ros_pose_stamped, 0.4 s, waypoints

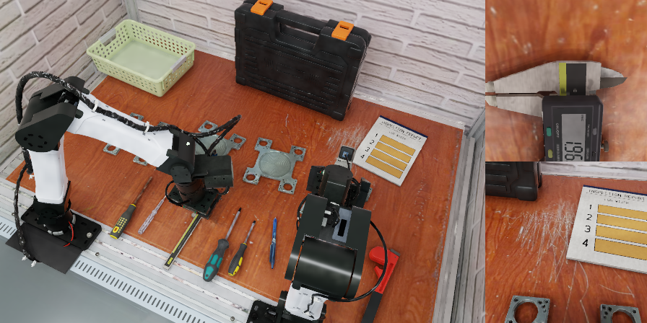R 371 -286 81, 91 -2 -41, 1 -100 7, 91. L 172 12 19, 13 0 -99, -3 -100 0, 61. Camera -236 -295 882, 55 25 -80, 42 -91 0
right_pose: {position: {x: 0.3712, y: -0.2862, z: 0.0815}, orientation: {x: 0.838, y: 0.023, z: 0.544, w: 0.024}}
right_gripper: {position: 0.0914}
left_pose: {position: {x: 0.1722, y: 0.0124, z: 0.0187}, orientation: {x: 0.998, y: -0.017, z: 0.064, w: 0.000}}
left_gripper: {position: 0.0606}

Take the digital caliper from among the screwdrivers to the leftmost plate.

left_pose: {position: {x: 0.1726, y: 0.0137, z: 0.0177}, orientation: {x: 0.997, y: -0.022, z: 0.069, w: 0.000}}
left_gripper: {position: 0.0597}
